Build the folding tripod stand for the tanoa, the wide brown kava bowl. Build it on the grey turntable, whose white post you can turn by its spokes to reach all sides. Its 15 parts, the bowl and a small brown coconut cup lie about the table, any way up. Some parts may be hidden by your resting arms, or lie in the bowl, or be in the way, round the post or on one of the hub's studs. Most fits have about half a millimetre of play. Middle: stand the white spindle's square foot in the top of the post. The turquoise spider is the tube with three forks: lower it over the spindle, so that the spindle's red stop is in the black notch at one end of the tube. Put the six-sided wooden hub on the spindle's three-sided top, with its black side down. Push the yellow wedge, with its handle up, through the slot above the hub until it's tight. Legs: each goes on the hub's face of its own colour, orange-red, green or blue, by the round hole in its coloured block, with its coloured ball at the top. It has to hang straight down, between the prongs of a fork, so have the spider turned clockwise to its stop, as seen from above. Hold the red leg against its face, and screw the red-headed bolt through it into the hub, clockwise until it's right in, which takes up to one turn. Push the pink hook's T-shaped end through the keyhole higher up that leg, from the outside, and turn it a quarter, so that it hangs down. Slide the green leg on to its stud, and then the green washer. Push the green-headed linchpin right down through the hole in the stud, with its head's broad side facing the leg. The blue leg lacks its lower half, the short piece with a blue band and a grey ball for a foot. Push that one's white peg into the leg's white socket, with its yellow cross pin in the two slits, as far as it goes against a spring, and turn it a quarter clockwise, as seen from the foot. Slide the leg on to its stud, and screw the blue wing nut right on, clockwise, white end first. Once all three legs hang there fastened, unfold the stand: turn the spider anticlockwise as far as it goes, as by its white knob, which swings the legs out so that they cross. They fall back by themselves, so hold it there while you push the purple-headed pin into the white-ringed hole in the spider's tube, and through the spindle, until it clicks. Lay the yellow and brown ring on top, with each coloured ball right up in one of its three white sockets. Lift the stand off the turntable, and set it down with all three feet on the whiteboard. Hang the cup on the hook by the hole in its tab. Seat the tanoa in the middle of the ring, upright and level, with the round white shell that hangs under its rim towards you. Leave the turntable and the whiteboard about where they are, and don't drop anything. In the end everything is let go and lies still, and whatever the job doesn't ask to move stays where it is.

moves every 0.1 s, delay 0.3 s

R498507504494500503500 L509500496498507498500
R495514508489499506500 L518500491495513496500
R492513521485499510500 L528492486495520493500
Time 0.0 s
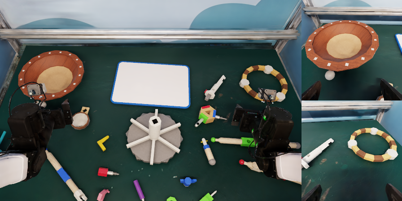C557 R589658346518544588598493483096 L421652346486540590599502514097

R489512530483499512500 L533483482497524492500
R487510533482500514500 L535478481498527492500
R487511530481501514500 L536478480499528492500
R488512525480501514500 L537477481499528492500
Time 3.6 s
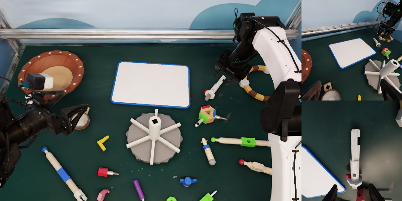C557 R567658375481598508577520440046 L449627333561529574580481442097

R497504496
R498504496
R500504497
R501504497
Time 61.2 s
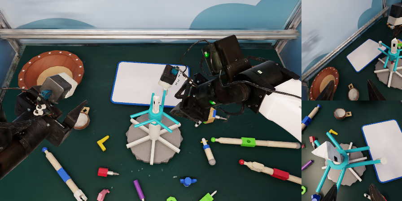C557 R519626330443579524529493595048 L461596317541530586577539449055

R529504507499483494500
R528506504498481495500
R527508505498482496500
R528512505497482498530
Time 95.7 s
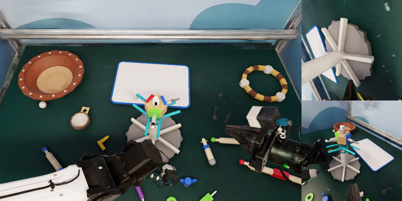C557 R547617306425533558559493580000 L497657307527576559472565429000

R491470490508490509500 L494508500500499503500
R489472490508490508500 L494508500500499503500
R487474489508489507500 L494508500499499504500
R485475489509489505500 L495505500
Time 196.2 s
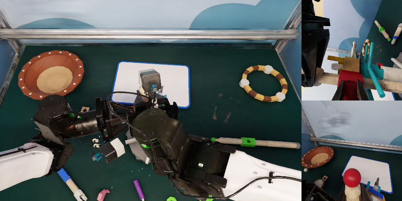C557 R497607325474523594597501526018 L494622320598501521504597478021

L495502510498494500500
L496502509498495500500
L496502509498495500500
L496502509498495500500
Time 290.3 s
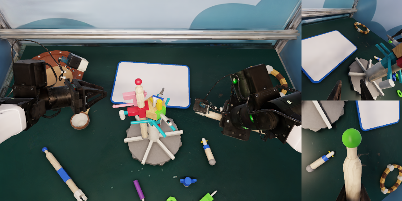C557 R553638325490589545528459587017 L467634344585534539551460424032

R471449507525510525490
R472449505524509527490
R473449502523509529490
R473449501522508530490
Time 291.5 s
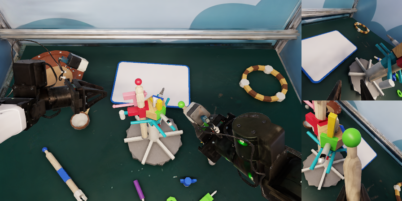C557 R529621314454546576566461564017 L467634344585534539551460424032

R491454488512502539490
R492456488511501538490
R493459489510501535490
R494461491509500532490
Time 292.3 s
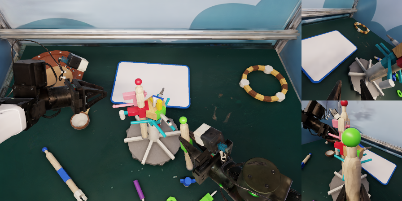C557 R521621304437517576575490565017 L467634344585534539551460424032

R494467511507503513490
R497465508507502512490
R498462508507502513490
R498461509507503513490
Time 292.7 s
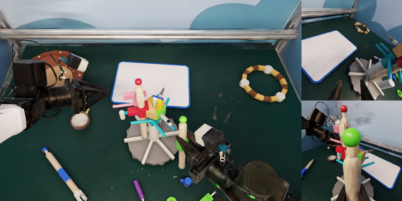C557 R519622305436513576576495565017 L467634344585534539551460424032

R496462510507502512490
R495462510507502512490
R496463509507502511490
R496463506507502511490
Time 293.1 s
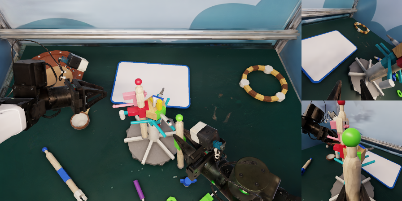C557 R518623307437514576577495564017 L467634344585534539551460424032

R498463505507502511490
R499463504507502511490
R499463504507502511490
R499463504507502511490
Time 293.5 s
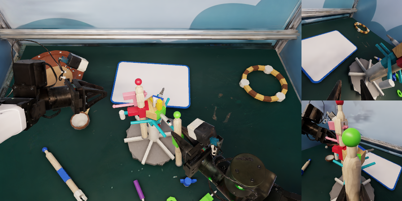C557 R517623308437514577577495564017 L467634344585534539551460424032

R499463504507502511490
R499465503507501510490
R500472502506501508490
R500474502506501508490
R500474502505501508490
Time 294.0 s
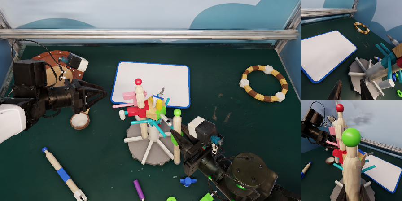C557 R517621309437511577577496564017 L467634344585534539551460424032

R500475501505501508490
R500477501505501507490
R500484500504500506490
R501498499
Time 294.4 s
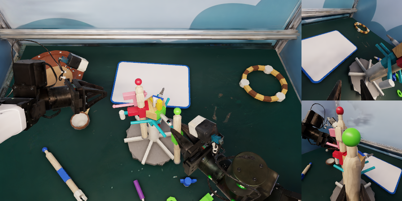C557 R517619309437510577577497563018 L467634344585534539551460424032

R501521499496500494490
R500530500494500491490
R500531500494500490490
R500530500494500491490
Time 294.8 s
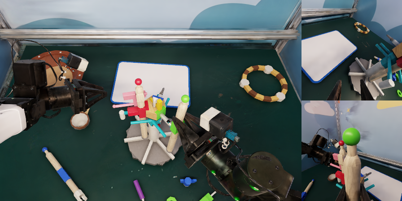C557 R517606309437493578578502563018 L467634344585534539551460424032

R500525500495500492490
R499517500496500494490
R499509500498500496490
R499504501
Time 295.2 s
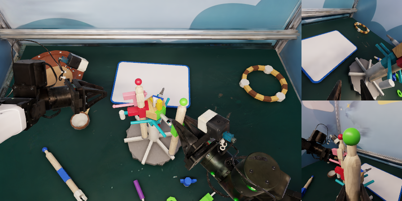C557 R517611309437498578578500563018 L467634344585534539551460424032

hold
R500498501
R500496500
R500496500
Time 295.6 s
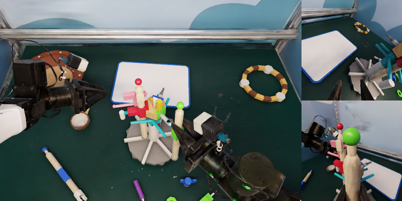C557 R517615309437503578578499563018 L467634344585534539551460424032

R500496500
R500496500
R500496500
R500496500
R500496500
R498496502503500503490
R496495504506500505490
R496496504506500504490
R499498502504500503490
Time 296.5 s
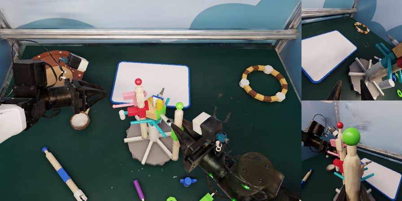C557 R517615309437504578578498563018 L467634344585534539551460424032

R501496500503500503490
R502497500502500503490
hold
R501502500
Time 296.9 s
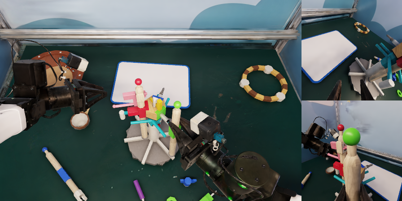C557 R515614310437500578578498563018 L467634344585534539551460424032

R501503500
R500502500
hold
hold
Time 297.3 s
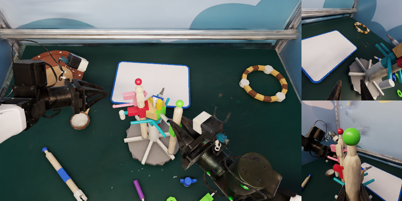C557 R516613310438497578578498562018 L467634344585534539551460424032

hold
hold
R498501502
R495500504
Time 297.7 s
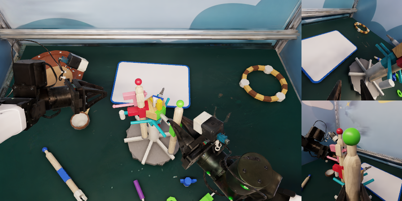C557 R516613311438497578578498562018 L467634344585534539551460424032

R494499506
R493496506
R495493504
R493494505
R492495507
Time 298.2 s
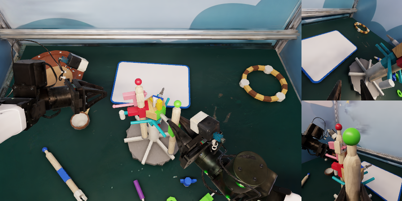C557 R515615312438498579579498562018 L467634344585534539551460424032

R492494507
R493490505
R495490504
R496492505
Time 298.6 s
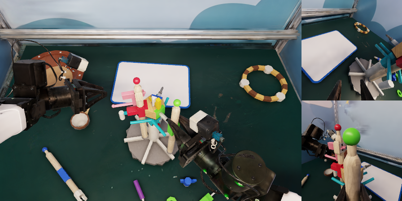C557 R515615312438497579579498562018 L467634344585534539551460424032

R496495505
R496495505
R496495505
R496495505
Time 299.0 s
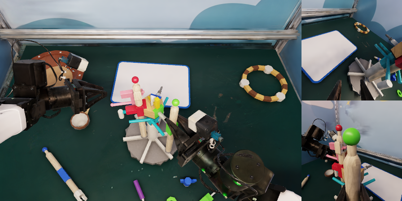C557 R514615313438497578578498562018 L467634344585534539551460424032

R496495505
R496495505
R496495505
R496495505
R496495505
R496495505
R498496502
R500497498499500499490
R500497498
R501496496
R503496495
R503496494
R504497493500499500490
R504501492
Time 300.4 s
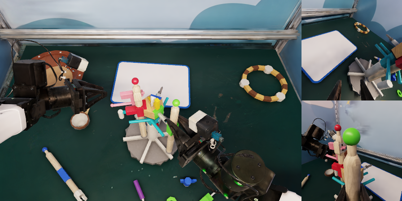C557 R515615312438497578578498562018 L467634344585534539551460424032

R504503492
R501503493
R499504495
R498505496
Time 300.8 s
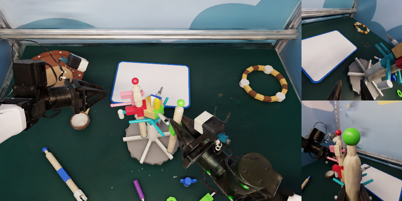C557 R516613311438495578578499562018 L467634344585534539551460424032

R499505497
R499504497
R499504497
R499503498
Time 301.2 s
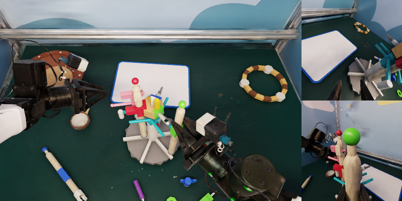C557 R517613310437495578578499563018 L467634344585534539551460424032

R500502499
hold
hold
hold
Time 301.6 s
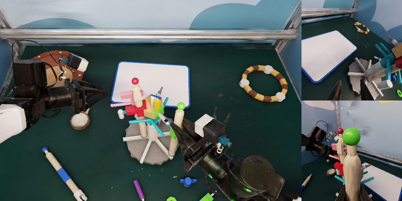C557 R516614309437497577577498563018 L467634344585534539551460424032

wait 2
R497498502501501500490
R495497504
R493497505501502499490
R492494506502502500490
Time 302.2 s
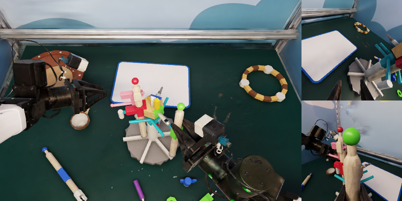C557 R517614309437497578578498563018 L467634344585534539551460424032

R493492504
R496492504
R498492503
R498492503
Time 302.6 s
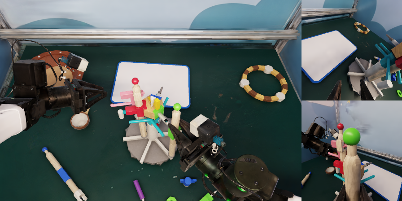C557 R515615310438499578578497562018 L467634344585534539551460424032

R498492503
R498492503
R498493502
R499493501
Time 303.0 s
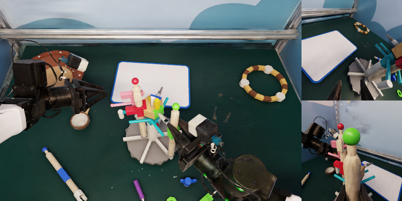C557 R515615310438499579578497562018 L467634344585534539551460424032

R500493501
R500494500
R500496500
hold
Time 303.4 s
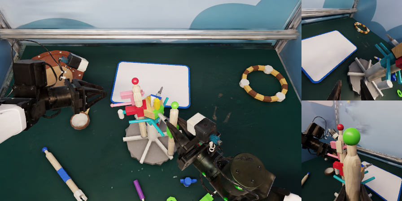C557 R514615311438499579579496561018 L467634344585534539551460424032

hold
hold
hold
R498499503
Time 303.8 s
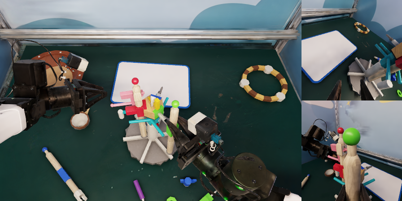C557 R514613311439497579579497561018 L467634344585534539551460424032

R497499505501500501490
R497499505
R497500506
R497499507
R497499505
R495500505
R495501506500499499490
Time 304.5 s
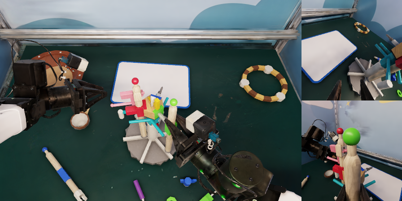C557 R513613312439497579579497561018 L467634344585534539551460424032

R496500505
R497500503
hold
hold
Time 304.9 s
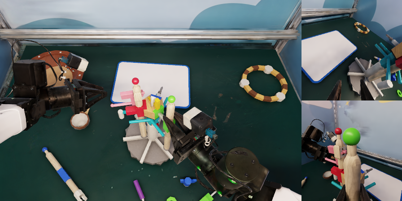C557 R512614314440497580580497560018 L467634344585534539551460424032

hold
R497500503
R495499506501499501490
R493499508
R493499508
R496498505
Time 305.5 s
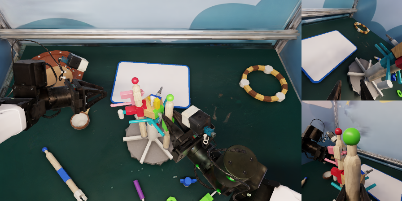C557 R511613315439497579579496561018 L467634344585534539551460424032

R496498504
R496499505
R496499505500499500490
R496500505
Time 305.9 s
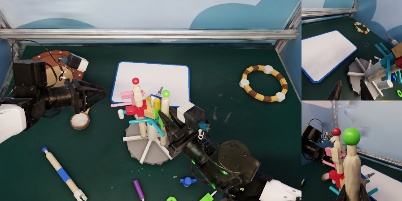C557 R509614317439496579579496561018 L467634344585534539551460424032

R496500506
R496500506
R497500503
R499500501
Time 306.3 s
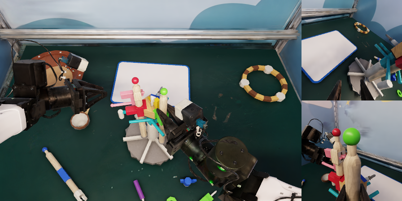C557 R508614319439496579579496561018 L467634344585534539551460424032

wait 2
R500501501500500500514 L499502485495500500500
R500501501499501500514 L498503470491500500500
R500501501499501500512 L498503467491500501500
R503506497 L499499462489500501500
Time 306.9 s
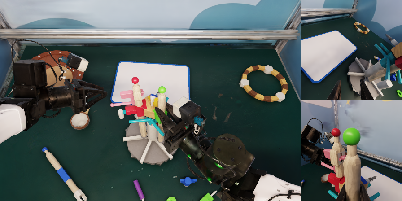C557 R507614320439497579579496561018 L467634344585534539551460424032

R506510493498501497500 L500499459487500502500
R508512490497501497500 L501501454484500502500
R513515483496500495500 L503501452482499504500
R517521477495500494500 L503501451480498505500
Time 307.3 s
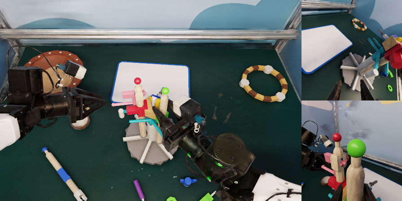C557 R507612320439495579579497561030 L467633335585537537551454427032

R514524479495500493500 L501505461482498505500
R517529482494499489500 L501506461480497506500
R521532485493499486500 L501506459477496508500
R519531487493499487500 L501505465480496507500
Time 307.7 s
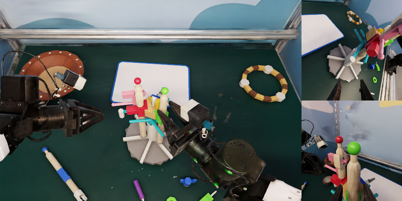C557 R510610316438493578578497562030 L469629321585543531551447432032

R521529494492498486500 L501498464481496509500
R522533502491497483500 L502495464480495511500
R519533502491496484500 L502495469483495510500
R520528502490495485500 L503495466482494512500
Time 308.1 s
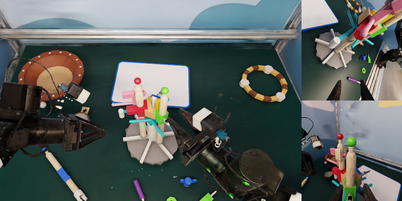C557 R516610312438495578578495562030 L471630309582552523554438443032

R522524503489494485500 L503497464480493515500
R530519505488495486500 L507496460479493517500
R533515504488495487500 L507496461480491519500
R533516499486495489500 L506499463481489521511
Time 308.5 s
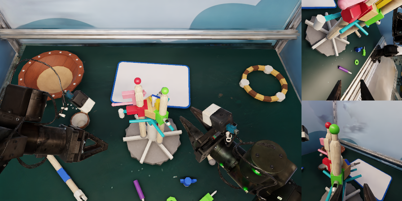C557 R525614315439505579578490562030 L474628298577562514560435454032

R533517496485496490500 L507501465482488523511
R519518491487495493500 L500503480487489518506
R517515487487495495500 L502506483489488520500
R520513486487497496500 L505509482489488522500
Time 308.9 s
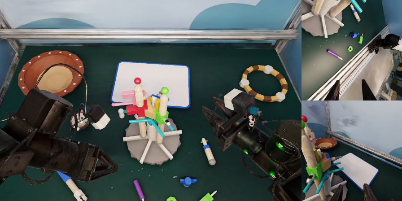C557 R539612321443515581580486559030 L480625284567574501570438465040

R525507488489500497500 L515508475491492525500
R521504488491500499500 L517510476493491526500
R507509487491497499500 L519515482496489527500
R499513488492496500500 L520518485499489528500
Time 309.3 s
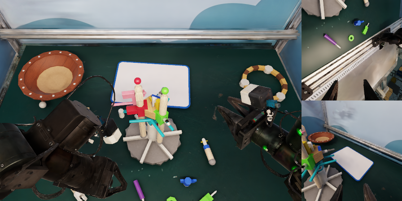C557 R548611321445523581580487558030 L485626274553585493581448474042

R496514490493496500500 L511515495501489521500
R497512491494497500500 L512517501504491519500
R498512493494498499500 L515519504506492517500
R499511493495499499500 L522522503507494517500
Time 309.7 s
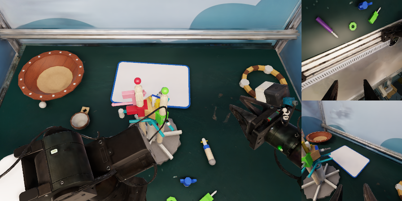C557 R552609320446524581581488558030 L495630265532594487591466477042

R499509495496499499500 L525528505507496516500
R499506496 L524530511508497513500
R499504498 L525530515509497511500
R499502499 L519523514508498508500
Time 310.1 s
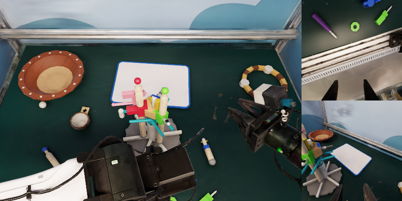C557 R552611319445527579580490559030 L502636263518598490596481480042

L518525517507498507500
L516526519506498506500
L516528521506497506500
L511528521505497506500
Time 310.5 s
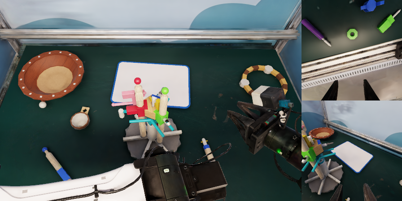C557 R552613318445529578580491560030 L511645264509599493598490481042

L507522521505497505500
L504517521505498504500
L503514519505498503500
L501512516504499504500
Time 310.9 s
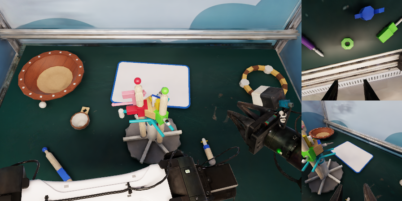C557 R552613318445529578580491560030 L516654267505600495598494481042

L498512514504499504500
L496512514504499505500
L494512514504499505500
L492514513503500506500
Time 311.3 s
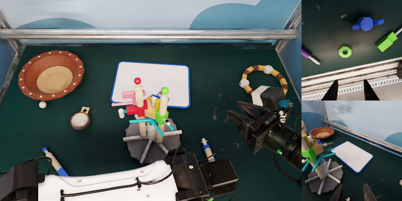C557 R552613318445529578580491560030 L518657270506600496598494483042

L491516513503500507500
L490516511503500507500
L489514510503500507500
L488512508503500507500
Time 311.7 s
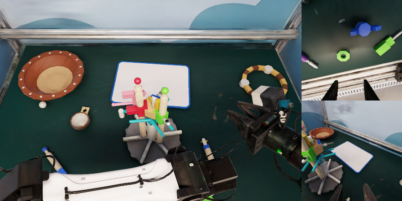C557 R552613318445529578580491560030 L519658271507600497598492484042

L488510508503500507500
L488510508503500508500
L488510508503500507500
L488509507502500507500
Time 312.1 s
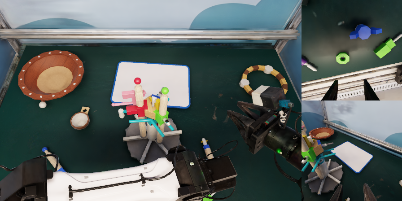C557 R552613318445529578580491560030 L520659272507600497598492484042

L490505504501500505500
L493502501500500504500
L496501499
L498501499
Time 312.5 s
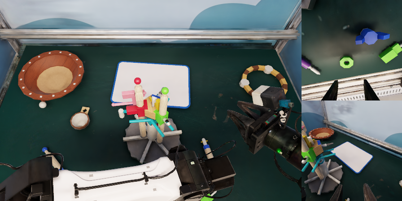C557 R552613318445529578580491560030 L518661274503600499599497484042

hold
L502499500
L502498500
L502498500
